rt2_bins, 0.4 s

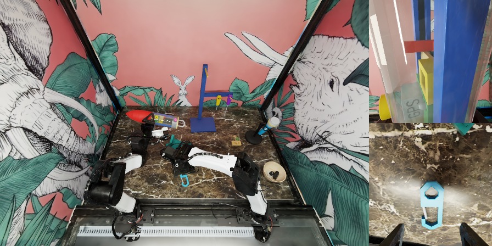R 198 61 70, 8 2 -100, 24 -97 0, 66. L 443 240 234, 98 -16 6, 9 16 -98, 70. Camera -106 52 886, 62 0 -78, 0 -100 0

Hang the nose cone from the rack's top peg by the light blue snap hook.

0 129 128 112 128 127 128 74 128 128 128 128 128 128 173
